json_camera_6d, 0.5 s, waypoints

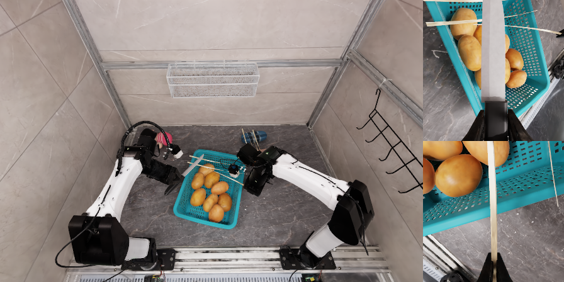R 167 200 792, -6 60 80, 52 -66 53, 5. L -133 152 764, 60 43 67, 71 9 -69, 24. Camera 883, -1 -65 -76
{"right": {"position": [0.167, 0.200, 0.792], "rotation": [-0.851, -0.447, 0.275, 0.522, -0.665, 0.534], "gripper": 0.005}, "left": {"position": [-0.133, 0.152, 0.764], "rotation": [0.357, -0.899, 0.254, 0.715, 0.088, -0.694], "gripper": 0.024}}

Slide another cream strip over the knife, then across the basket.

{"right": {"position": [0.140, 0.167, 0.824], "rotation": [-0.936, -0.312, 0.161, 0.343, -0.715, 0.609], "gripper": 0.000}, "left": {"position": [-0.133, 0.152, 0.764], "rotation": [0.357, -0.899, 0.253, 0.715, 0.089, -0.694], "gripper": 0.000}}
